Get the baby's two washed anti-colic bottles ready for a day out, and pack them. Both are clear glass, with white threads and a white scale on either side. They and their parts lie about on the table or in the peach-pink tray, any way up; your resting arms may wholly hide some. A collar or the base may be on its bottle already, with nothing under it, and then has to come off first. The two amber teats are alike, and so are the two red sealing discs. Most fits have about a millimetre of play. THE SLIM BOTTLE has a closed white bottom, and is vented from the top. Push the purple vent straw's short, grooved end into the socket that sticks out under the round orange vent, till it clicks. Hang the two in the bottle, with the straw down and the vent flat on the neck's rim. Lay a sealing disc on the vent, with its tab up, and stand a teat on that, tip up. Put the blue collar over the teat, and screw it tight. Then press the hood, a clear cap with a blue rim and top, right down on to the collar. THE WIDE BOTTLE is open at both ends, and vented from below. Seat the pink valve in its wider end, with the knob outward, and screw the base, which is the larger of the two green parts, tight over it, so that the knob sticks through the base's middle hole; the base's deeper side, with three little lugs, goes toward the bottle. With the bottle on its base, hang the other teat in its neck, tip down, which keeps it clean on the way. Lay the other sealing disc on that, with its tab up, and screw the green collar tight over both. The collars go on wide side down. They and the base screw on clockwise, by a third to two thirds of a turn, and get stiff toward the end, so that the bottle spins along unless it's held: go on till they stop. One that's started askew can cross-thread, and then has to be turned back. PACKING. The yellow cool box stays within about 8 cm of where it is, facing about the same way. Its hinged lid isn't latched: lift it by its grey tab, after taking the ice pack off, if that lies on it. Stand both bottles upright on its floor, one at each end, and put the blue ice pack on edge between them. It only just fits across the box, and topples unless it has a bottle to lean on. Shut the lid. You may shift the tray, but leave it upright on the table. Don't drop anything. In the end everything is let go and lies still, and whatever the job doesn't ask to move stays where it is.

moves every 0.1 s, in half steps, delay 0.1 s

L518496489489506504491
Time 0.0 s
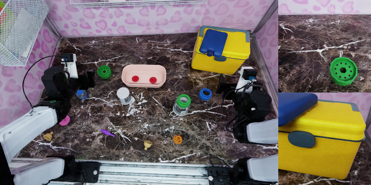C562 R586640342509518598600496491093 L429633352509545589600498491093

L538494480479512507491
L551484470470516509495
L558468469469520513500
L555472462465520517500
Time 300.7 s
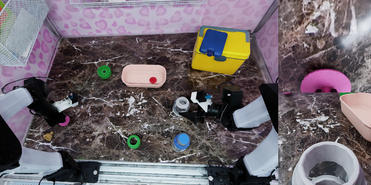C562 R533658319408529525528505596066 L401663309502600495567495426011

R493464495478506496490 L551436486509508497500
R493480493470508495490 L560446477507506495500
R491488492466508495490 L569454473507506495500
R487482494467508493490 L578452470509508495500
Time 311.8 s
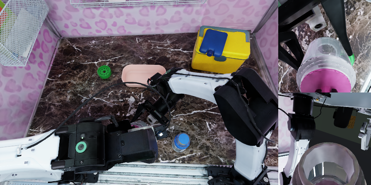C562 R490633286426516435567514428066 L486620281518591537524533409011

R498496498
R498494498
R498494498
R498496498
R498494498
R498496498
R500496498
R500496498 L500502498500500502516
R500496498 L500502498500500502516
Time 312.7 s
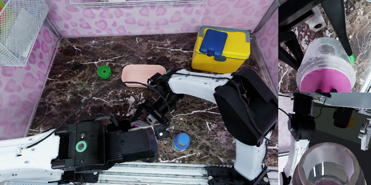C562 R489633286426516435567515428066 L486620281518591537523533408013

L500502498500500502511
hold
hold
hold
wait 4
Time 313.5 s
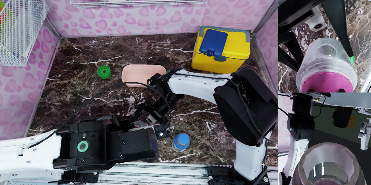C562 R489633285426516434568515428066 L486621281518591537523533408026

hold
L495484493
L492470489
L488458484
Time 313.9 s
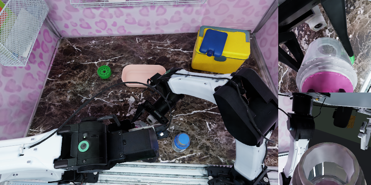C562 R490633285426515434567514428066 L486620280517591537523533408026

L487450482
R500504502 L486458486
R500506502 L485466492
R500504502 L488478498
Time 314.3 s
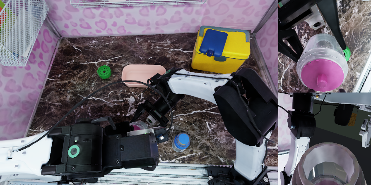C562 R489632285426514434567513427066 L486615277517592536522532408026

R500504502 L491482503
R500504502 L495486503
R500504502 L497486504503498494500
R500504502 L499486504503498494500
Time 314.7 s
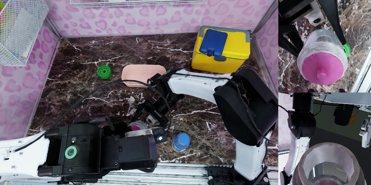C562 R489632285426514434567514427066 L485614277515592536522532408026

R500504502 L499486504503498494500
L499486504503498494500
L499488504
L500490502
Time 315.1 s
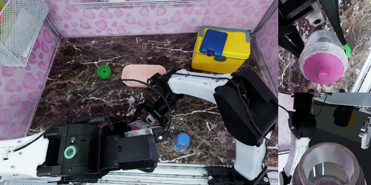C562 R489633285426515434567515427066 L485613277516592536523532408026

L498492500
L498494500
hold
hold
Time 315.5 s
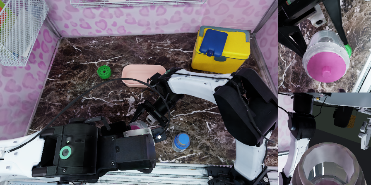C562 R489633285426515434567515428066 L485612277517591537524533409026

hold
hold
L506484511495492491540
L511468520493482483540
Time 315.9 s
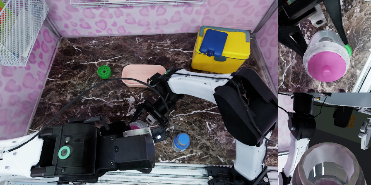C562 R489633285426515434567515428066 L484612277518591537524533409036

L516450529490474472540
L515446531485470469527
L513444532483468467517
L513440532481468465500
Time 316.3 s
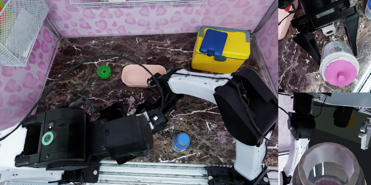C562 R489633285426515434567515428066 L486604283525589538540527412090

L511438532482470463500
L509436532482470461500
L507434532484470461500
L505430533484470459500
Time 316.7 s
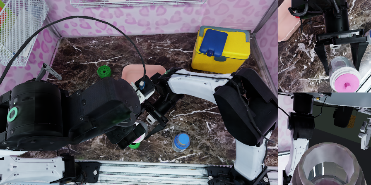C562 R489633285426515434567515428066 L486592290535585540560512421091

L501426533485472457500
L499426534487472457500
L495424534489474458500
L493422533489476458500
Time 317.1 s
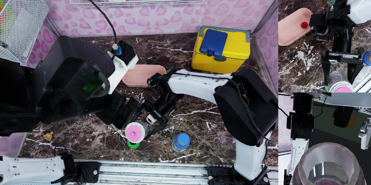C562 R489633285426515434567515428066 L484579297545578544574495433091

L494434538492480464500
L498448540494486473500
L508478550496496489500
L519500560497502504500
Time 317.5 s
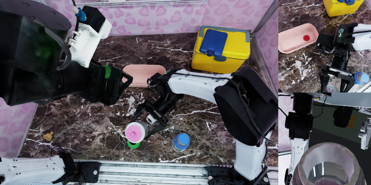C562 R489633285426515434567515428066 L480567304552569551581481444091

L525530569499512520500
L529548572501522531500
L524544554501524529500
L522544554503526529500
